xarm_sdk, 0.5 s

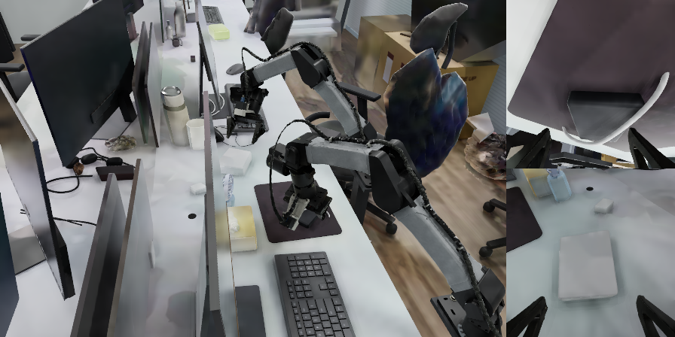R 394 -483 73, 43 69 -58, 85 -52 1, 93. L 244 -113 33, -26 -17 -95, 69 -72 -6, 80. Camera 541 742 801, -13 -81 -57, -99 15 0
right.set_servo_cartesian([393.9, -482.9, 72.6, 179.3, -54.8, 59.0])
right.set_gripper_position(845)
left.set_servo_cartesian([244.3, -113.5, 32.7, -176.7, 17.6, 44.5])
left.set_gripper_position(731)

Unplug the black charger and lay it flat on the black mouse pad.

right.set_servo_cartesian([387.2, -478.2, 76.3, 181.2, -54.7, 58.1])
right.set_gripper_position(850)
left.set_servo_cartesian([240.5, -104.1, 80.9, -179.2, 17.9, 43.2])
left.set_gripper_position(730)
